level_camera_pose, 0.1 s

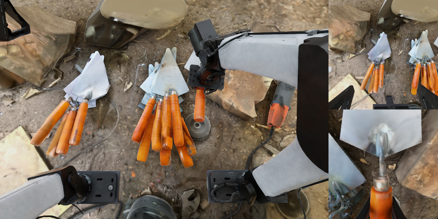R 124 562 253, 3 99 13, 99 -1 -14, 27. L -277 244 211, 2 90 44, 100 -2 1, 95. Camera 667, 0 96 29, 100 0 0
R531640313503599513599499486027 L431561303502590544600498501095

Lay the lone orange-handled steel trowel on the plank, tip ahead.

R535625318504599517598500479000
